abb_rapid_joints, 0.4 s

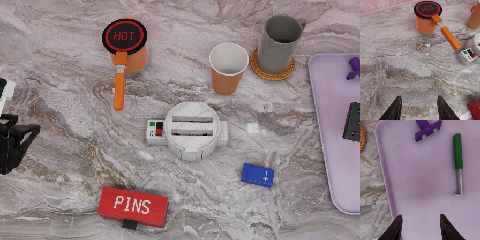R joints -1 75 40 -25 7 8, 304 -337 85, 49 -14 -86, -23 -97 3, 50. L joints 15 51 36 -34 29 28, 262 290 165, 69 -32 -65, -42 -91 0, 46. Camera -5 1 723, 45 2 -89, 1 -100 -2
T_ROB_R: MoveAbsJ [-1.4,74.9,39.9,-24.8,6.6,8.2], vmax, fine, tool0;
T_ROB_R: g_MoveTo 50.1;
T_ROB_L: MoveAbsJ [15.1,50.7,36.1,-33.9,29.2,28.4], vmax, fine, tool0;
T_ROB_L: g_MoveTo 46.1;

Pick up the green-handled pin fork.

T_ROB_R: MoveAbsJ [-14.8,76.0,40.7,-24.0,-2.1,-4.0], vmax, fine, tool0;
T_ROB_R: g_MoveTo 55.3;
T_ROB_L: g_MoveTo 45.6;
